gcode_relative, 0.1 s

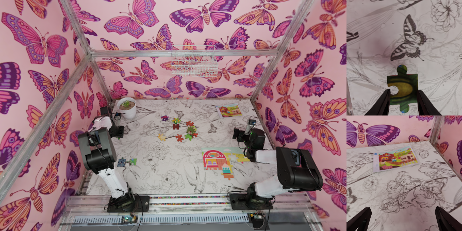R 379 -357 94, 90 -13 -42, -16 -99 -3, 92. L 376 420 64, 28 0 -96, -4 -100 -2, 40. Camera -137 90 879, 63 -1 -77, -2 -100 0

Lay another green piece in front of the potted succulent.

T2 G91 G1 X-1.3 Y6.3 Z-8.5 A-0.1 B0.2 C0.6 S35.7
